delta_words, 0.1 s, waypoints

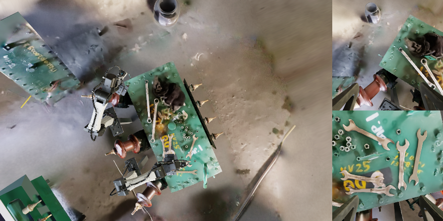R -6 1841 -292, 34 94 5, 12 1 -99, 93. L -333 1675 239, 29 86 42, 82 1 -57, 94. Camera 2001, -3 100 4, 100 3 0

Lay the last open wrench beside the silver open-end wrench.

R left 3 up 9 near 2 tipnear 1 cw 1 tipright 1 open 1 L right 0 tipaway 0
